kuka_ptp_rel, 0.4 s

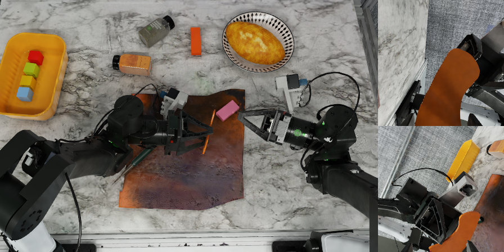R joints 4 82 20 59 -67 60, 283 -130 188, 33 94 -3, 43 -18 -88, 45. L joints -35 107 40 55 55 -88, 258 -49 137, -2 -99 -12, 14 -12 98, 47. Camera 4 3 863, 36 -2 -93, -1 -100 2

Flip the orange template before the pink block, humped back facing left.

R: PTP_REL {A1 -5.98, A2 -20.64, A3 4.88, A4 -46.27, A5 18.01, A6 -32.65}
R: GRIP(46.1)
L: PTP_REL {A1 -6.51, A2 -8.95, A3 6.58, A4 -43.35, A5 -22.93, A6 7.60}
L: GRIP(3.1)
